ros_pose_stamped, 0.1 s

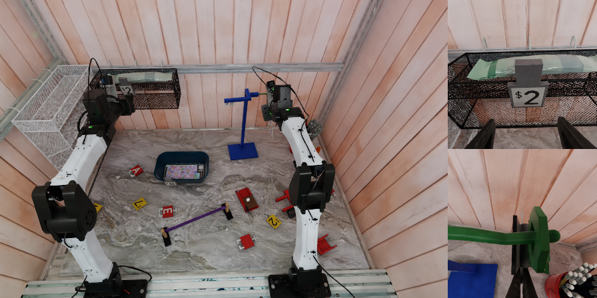R 620 -275 269, 83 -2 -56, 11 -98 19, 2. L 596 315 365, 99 -1 -16, -1 -100 1, 66. Camera -114 -51 893, 64 -2 -77, -3 -100 0
right_pose: {position: {x: 0.6201, y: -0.2746, z: 0.2689}, orientation: {x: 0.878, y: 0.092, z: 0.466, w: 0.059}}
right_gripper: {position: 0.0022}
left_pose: {position: {x: 0.5959, y: 0.3150, z: 0.3654}, orientation: {x: 0.763, y: -0.001, z: 0.646, w: 0.006}}
left_gripper: {position: 0.0656}

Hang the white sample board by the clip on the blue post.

right_pose: {position: {x: 0.6172, y: -0.2750, z: 0.2707}, orientation: {x: 0.879, y: 0.090, z: 0.465, w: 0.059}}
right_gripper: {position: 0.0000}
left_pose: {position: {x: 0.5959, y: 0.3150, z: 0.3652}, orientation: {x: 0.763, y: -0.001, z: 0.646, w: 0.006}}
left_gripper: {position: 0.0659}
